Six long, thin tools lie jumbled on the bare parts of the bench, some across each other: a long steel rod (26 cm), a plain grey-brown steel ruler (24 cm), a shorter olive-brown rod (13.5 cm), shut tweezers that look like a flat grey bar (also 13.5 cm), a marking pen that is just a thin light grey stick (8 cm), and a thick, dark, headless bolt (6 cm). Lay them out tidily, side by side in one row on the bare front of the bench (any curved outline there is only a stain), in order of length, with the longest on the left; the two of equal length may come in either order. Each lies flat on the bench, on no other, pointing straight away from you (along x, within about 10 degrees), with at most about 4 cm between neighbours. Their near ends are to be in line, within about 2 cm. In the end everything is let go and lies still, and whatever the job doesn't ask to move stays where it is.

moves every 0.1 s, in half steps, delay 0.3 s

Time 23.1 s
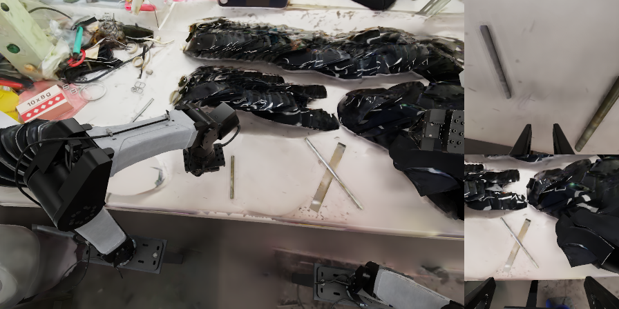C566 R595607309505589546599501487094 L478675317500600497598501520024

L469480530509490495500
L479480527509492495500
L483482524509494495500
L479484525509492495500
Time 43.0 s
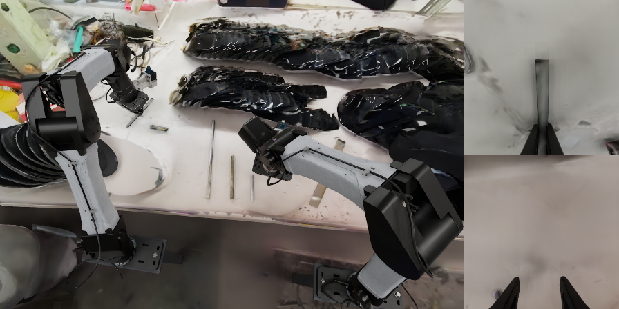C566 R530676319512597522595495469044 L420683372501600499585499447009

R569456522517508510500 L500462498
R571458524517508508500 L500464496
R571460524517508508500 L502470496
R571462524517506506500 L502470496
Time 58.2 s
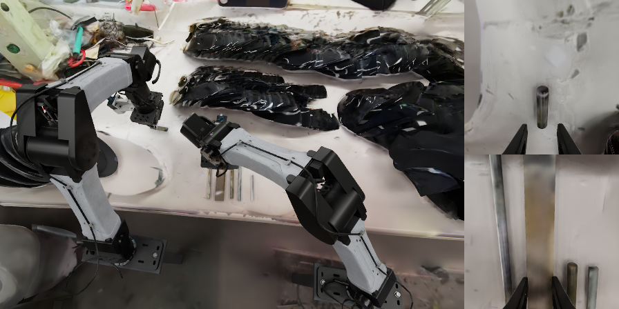C566 R490681327500597524600502493026 L438675357501600502519497598032

R499506492 L500502496
R499506492 L500502496
R501506492 L500502496
R501506492 L500502496
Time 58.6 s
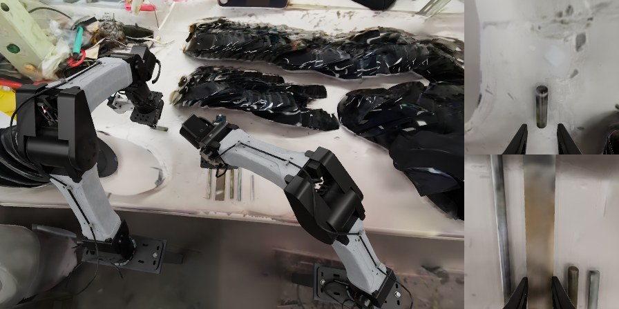C566 R490682328500597525600501494026 L438675356501600502519498598032

R501506494 L500502496
R501506494
R501506494
R501506494
R501506494
R502506496 L500516500
R501506494 L502532502
R502506496 L502532502
R502506496 L502534502
R501506494 L502532504
R501506494 L503524506
R502506496 L502522504
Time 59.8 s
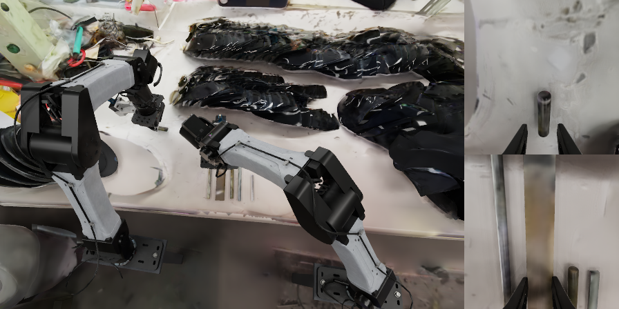C566 R490682328501597525600501494026 L438678356501600500519500598032

R502506496 L502516504
R502506496 L502512504
R502506496 L502510502
R501506494 L502508500
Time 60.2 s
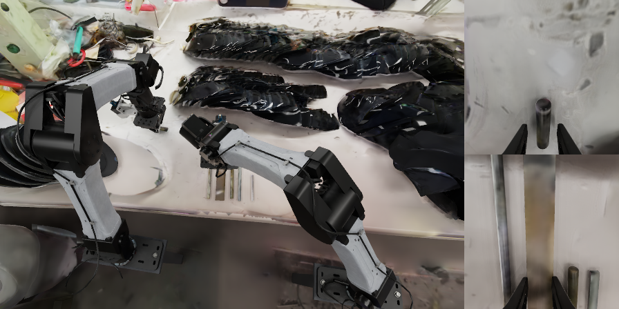C566 R490682328501597525600501494026 L438681356501600501519499598032

R501506494 L500508500
R502506496 L502508500
R501506494 L502506500
R501506494 L502504500502500500477
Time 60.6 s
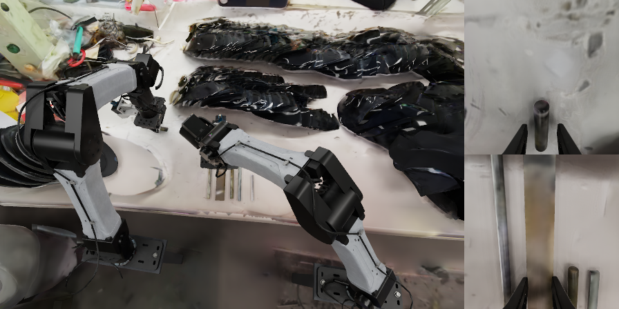C566 R490682328501597525600501494026 L438681357501600501519498598032

R501506494 L502502500502500500477
R502506496 L500500500500500500488
R502506496 L500498500500500500495
R501506494 L500498500500500500495
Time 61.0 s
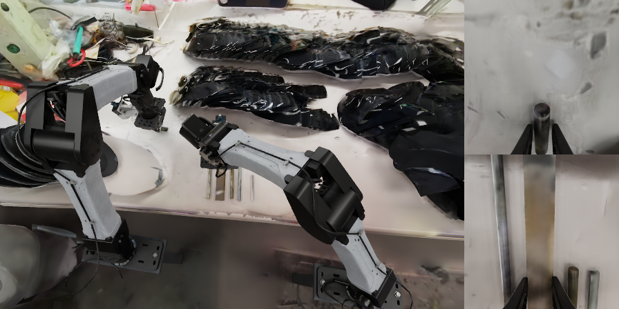C566 R490682328501597525600501494026 L438682357501600502519498598014

R501506494 L500498500500502500495
R501506494 L500482500500500500490
R502506496 L500466500
R501506494 L500468500
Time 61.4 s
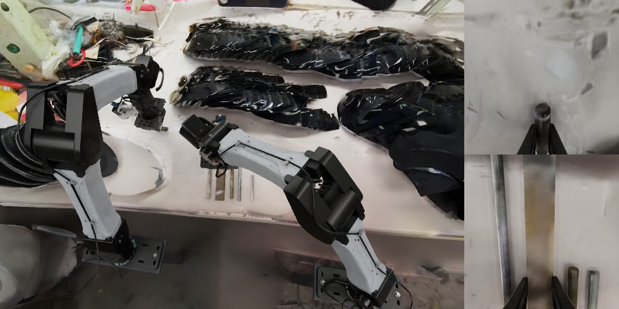C566 R490682328501597525600501494026 L438682357501600502519498598014

R501506494 L500468502
R502506496 L500472504
R502506496 L501472506
R502506496 L501472508
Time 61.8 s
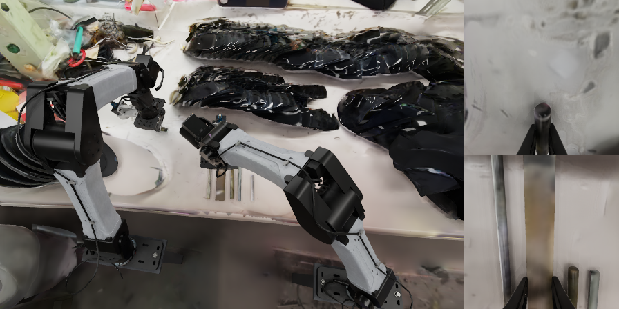C566 R490682328501597525600501494026 L438682356501600500519500598014

R501506494 L501472508
R501506494 L501476508
R502506496 L500480504
R502506496 L500486502
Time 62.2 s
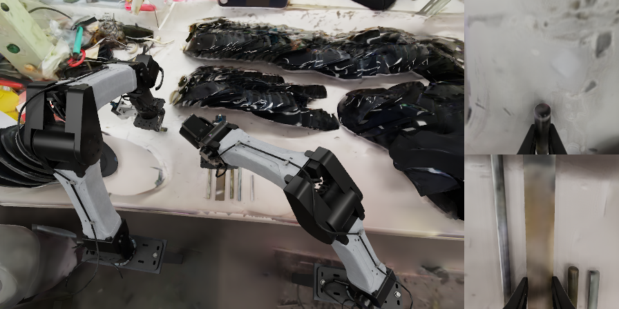C566 R490682328501597525600501494026 L438681356501600500519500598014

R501506494 L500494502
R501506494
R501506494
R502506496
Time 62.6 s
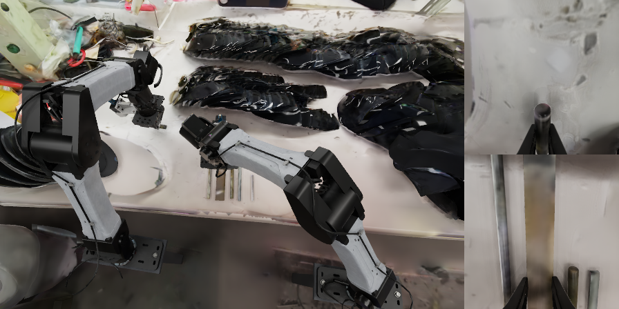C566 R490682328501597525600501494026 L438678356501600501519498598014

R501502494498500500514
R501498494498500500509
R489474507503498506507 L500484500
R474450519508496513500 L500466500
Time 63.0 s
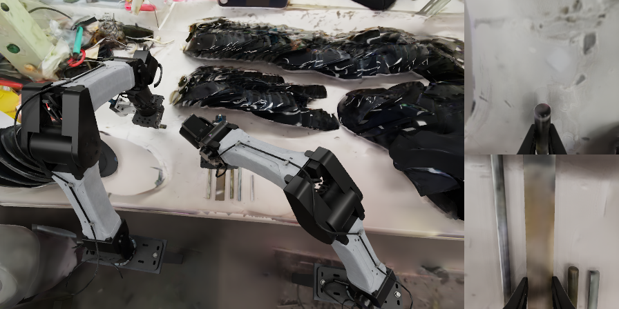C566 R490682328501597525600501494028 L438678356501600501519498598014

R474422521510496513500 L513452492502508500490
R479396525511498511500 L524448481500514500490
R498388520513500509500 L544464463498524500490
R518388514513502507500 L563484451496534500490
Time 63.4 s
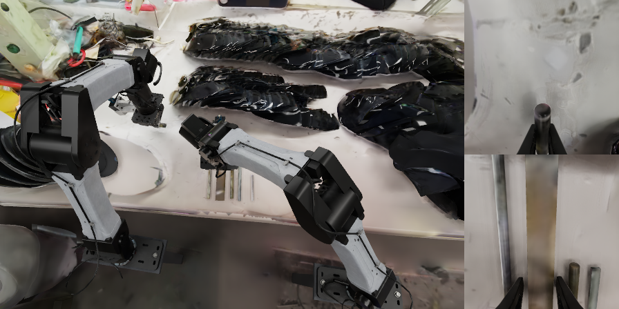C566 R490681327500597522600501496036 L438676357501600502519498598014

R549402505511504505514 L572502442496538500490
R569402506513504509514 L571512436494540503490
R581410505513504511508 L568512440496540502490
R586418514515506510500 L568508446498540500490
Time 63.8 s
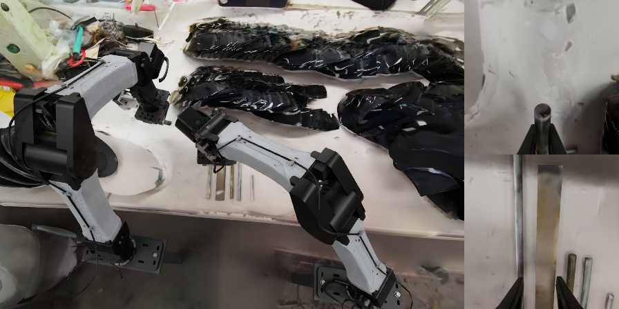C566 R489673326500598521600501498041 L448669352502600504532496595014

R581422519515504510500 L567506448500540500490
R576426518517502512500 L569504450500538500490
R574426516517502512500 L569504450500540500490
R576424516519502512500 L569506450500540500490
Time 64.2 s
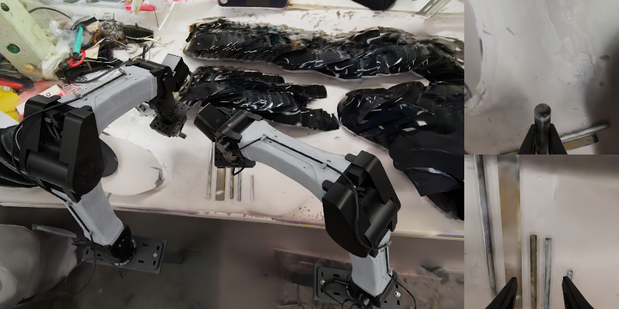C566 R504668322502598518600499497049 L460670343502600501551498586014

R574428518519502512500 L569506448500540500490
R576436516519502512500 L569506448500538500490
R578444513519502510500 L569506448500538500490
R580446513519502510500 L567506450500538500490
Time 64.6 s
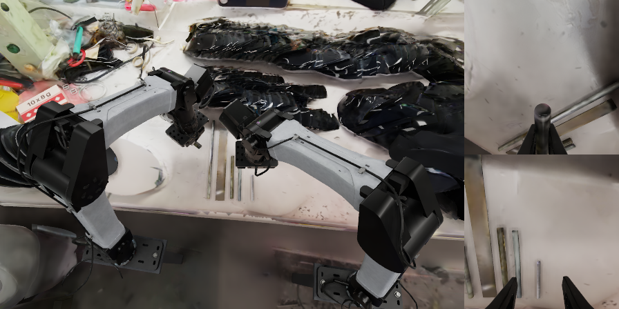C566 R515665320501599517600499497049 L471669336502600501566498575014

R578440513519502508500 L567506450500538500490
R578434513519500508500 L569506452500538500490
R578430511519500508500 L573508455500540500490
R581434505517500506500 L573512455498540502490
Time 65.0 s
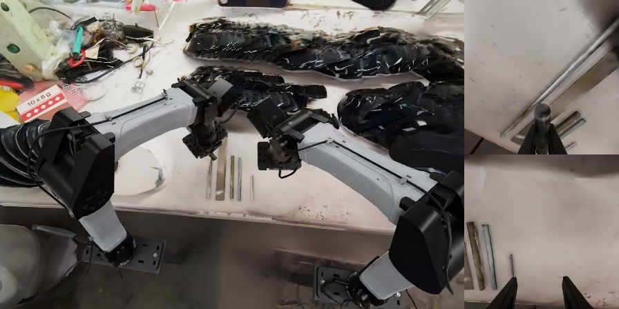C566 R530662318500599516600500496049 L484669326502600501581497558014

R583436501515500504500 L571520454496540504490
R584440499514500502500 L567526450495538507490
R584440497514500502500 L565526448495538507490
R586442494514498500500 L565526450497540506490
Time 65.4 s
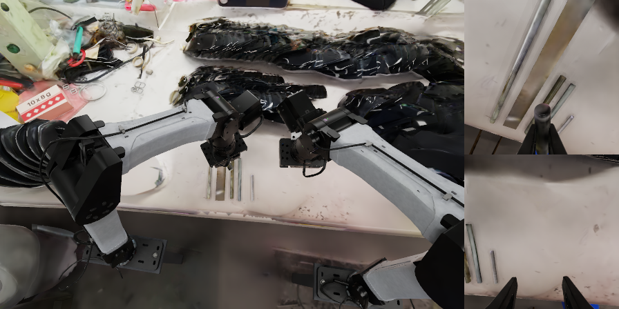C566 R540658317498598518600502496049 L495667320505600503590494542014

R586442492514498500500 L567528450497540506490
R587444490512498501500 L567532450497540506490
R562454493512498501500 L540530465497528506490
R556456494512498499500 L533538470497526508490
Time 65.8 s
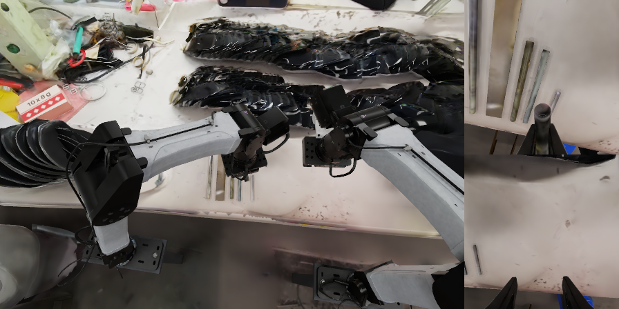C566 R554652316498598518600503495049 L509668311505600502598494521014

R552456494514498498500 L529542475497526508490
R554454496516498500500 L534546476497526506490
R544456501518500500500 L520554482497520506490
R525460505518500498500 L511554489498512504490
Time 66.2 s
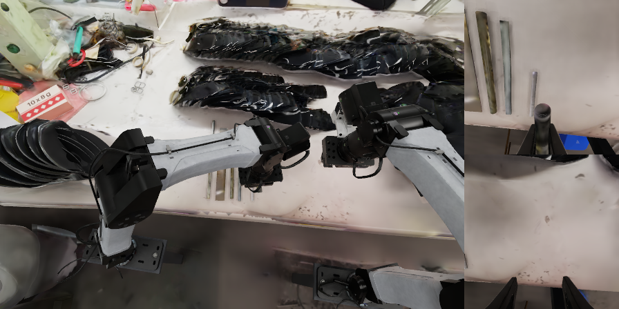C566 R562650314498599516600503496049 L516669306505600501600495508014

R513466507516500498500 L506552499498506502490
R511468509516502500500 L502550500498504504490
R511468511516504500500 L496552498499504506490
R509468511518504500500 L496554496497504506490
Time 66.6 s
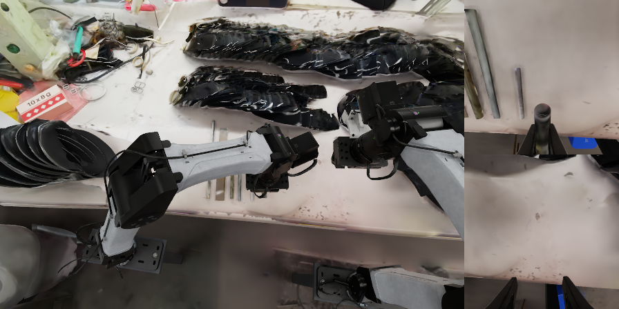C566 R567649313498599516600503496049 L520673303505600500600495500014

R509470511516504498500 L494554497497504506490
R509476511514504498500 L494552497497504506490
R507488509508502499500 L494550497499504506490
R505496509 L494548497499504506490
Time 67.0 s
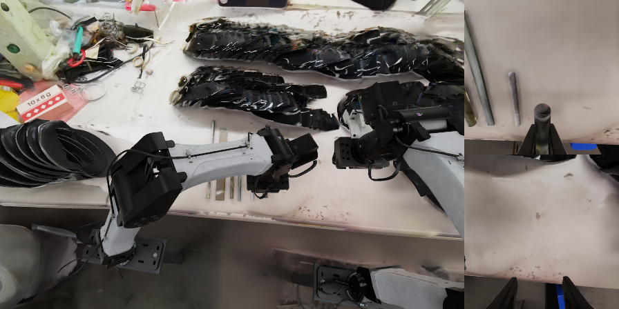C566 R568646312497598519600503497049 L521676303505600500600495500014

R503498506 L494544497499504506490
R500498504 L492540499497502506490
L490538499497502506490
L490538497497502506490
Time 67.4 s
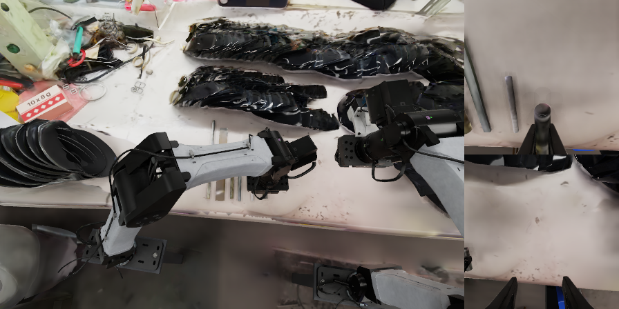C566 R568645313497597523600504496049 L521678304505600501600495500014

L491532495497504506490
L496518496
L500504500
hold
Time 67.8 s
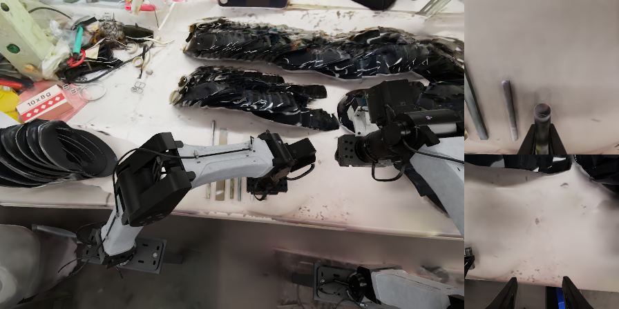C566 R568645314497597523600504496049 L520682303502600499600498499014

hold
L502498500500500500514
L502494500500500500510
L500468500500500500508
L500442500
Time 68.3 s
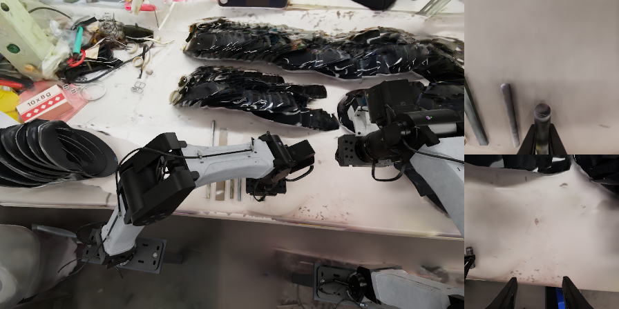C566 R568645314498597523600503496049 L520682303502600499600498498015

L500416500
L500396500
L482392498502498498500
L465392494504498496500
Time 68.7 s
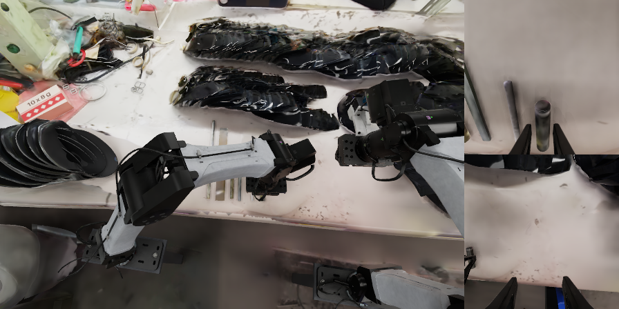C566 R568644314498597523600503496049 L520679303501600499600499498024

L439408491505500493536
L423428493507500493536
L407448496506498495520
L412456504509498493500
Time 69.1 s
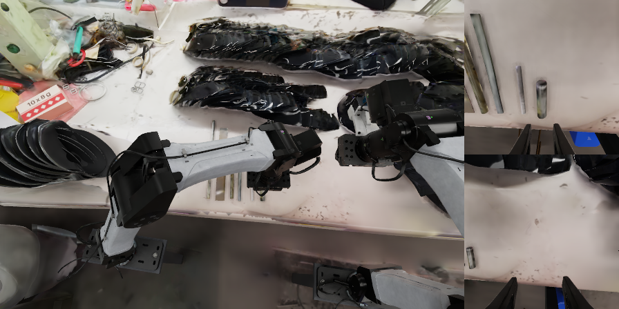C566 R568644314498597523600503496049 L519667303504600500600496497040

L420458507511498491500
L424458507513500488500
L426464506513500487500
L422474507513500487500
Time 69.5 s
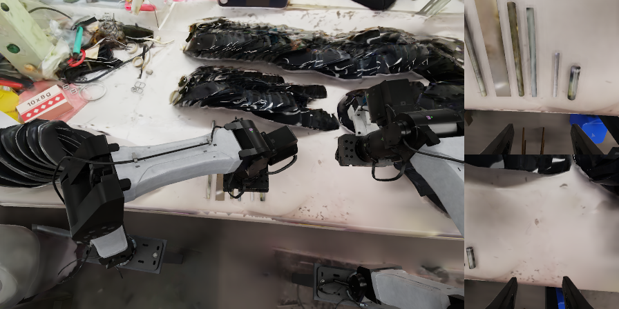C566 R568644314498597523600503496049 L505662300503600501600497498060

L420476507511500489500
L422476507511500489500
L426468506513502488500
L426464504513502488500
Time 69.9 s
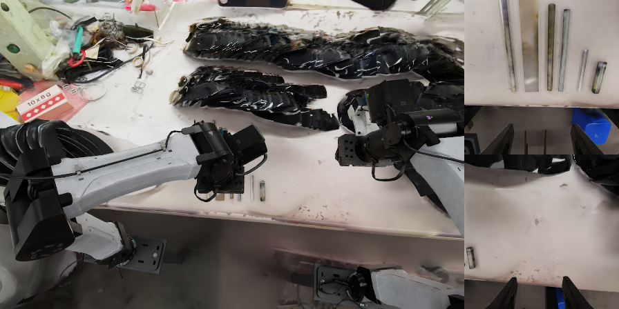C566 R568644314498597523600503496049 L489659300508600504600493498060

L450468504509502491500
L450472502508502495500
L452478499506502497500
L445478496506502497500
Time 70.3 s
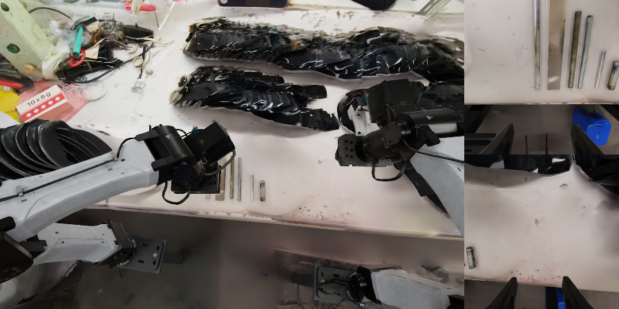C566 R568644314498597523600503496049 L478655300513599509599487498060

L459478497
L465480496
L469486495
L467488496502500498500
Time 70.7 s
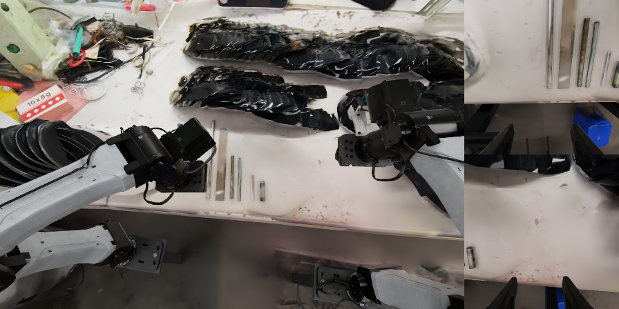C566 R568644314498597523600503496049 L472653300515598511599486497060

L471486493
L473486493
L477486495502500496500
L477488495
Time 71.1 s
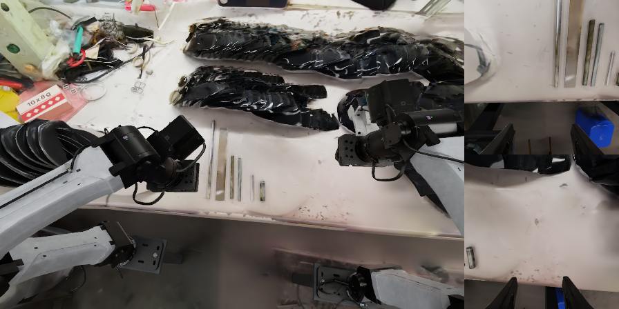C566 R568644314498597523600503496049 L468652300514598512599486496060

L481488492
L487488491
L491492493
L495492494
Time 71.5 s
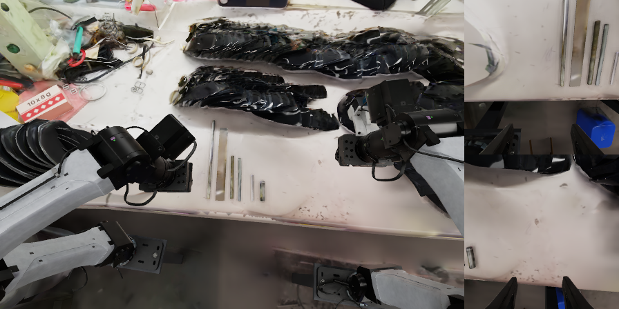C566 R568644314498597523600503496049 L465651300514598513599486496060

L495492494
L495492494
L497492494
L498494496
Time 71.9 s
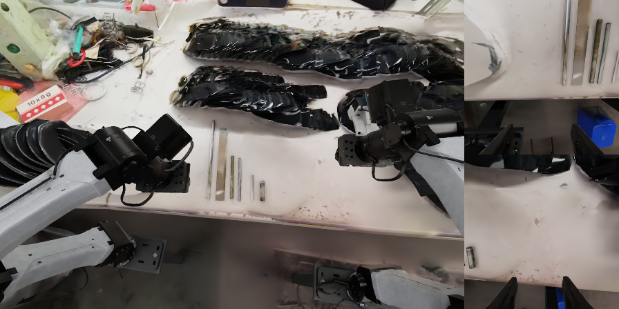C566 R568644314498597523600503496049 L464651300514598513599486496060

L498496496
L498500498
L500500500
hold
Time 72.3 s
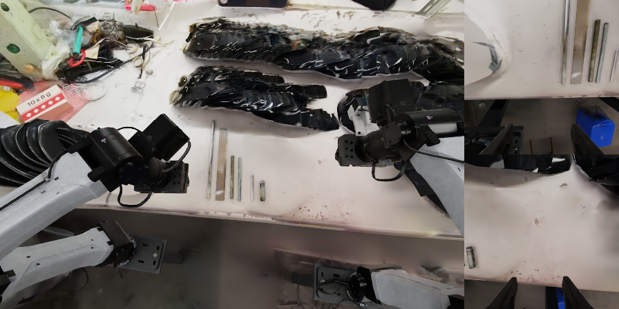C566 R568644314498597523600503496049 L464650299516598513599485496060

hold
hold
hold
hold
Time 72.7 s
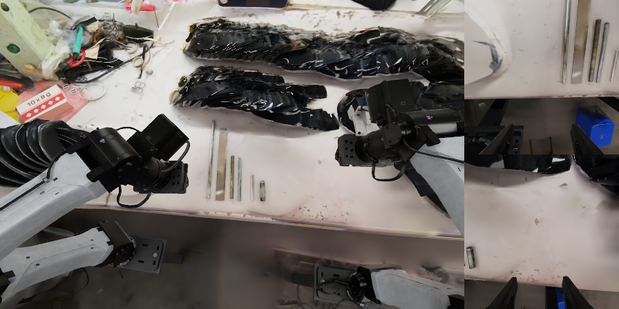C566 R568644314498597523600503496049 L463650299516598513599485496060

hold
hold
hold
hold
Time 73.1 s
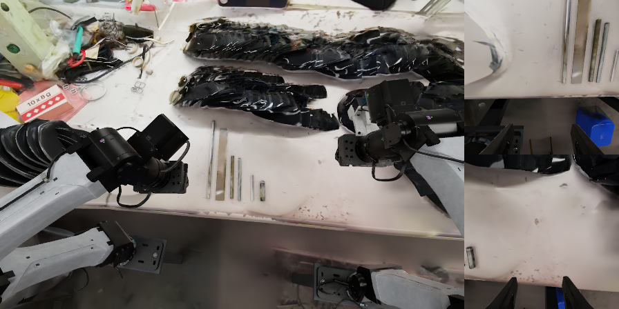C566 R568644314498597523600503496049 L463650299516598513599485496060

hold
hold
hold
hold
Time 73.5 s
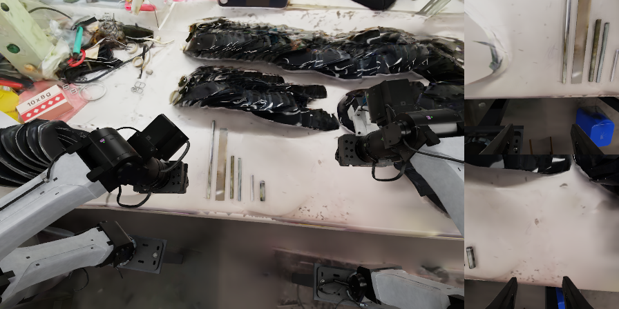C566 R568644314498597523600503496049 L463650299516598513599485496060

done
